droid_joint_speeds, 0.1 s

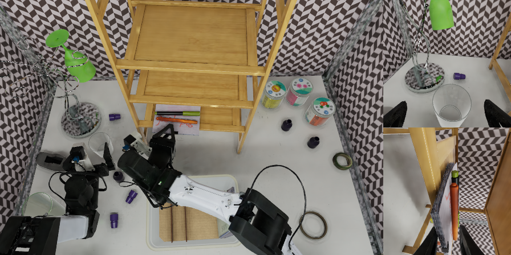R joints 59 126 96 -6 73 -54, 401 60 187, 94 -28 -19, 18 -7 98, 29. L joints -4 91 14 70 -11 -2, 375 316 125, 98 14 -14, 14 -99 2, 95. Camera 15 -3 941, 47 0 -88, -2 -100 -1

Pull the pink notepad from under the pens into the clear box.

[-0.01, -0.02, -0.01, 0.00, -0.03, 0.00, 0.75, 0.00, 0.00, 0.00, 0.00, 0.00, 0.00, 0.00]
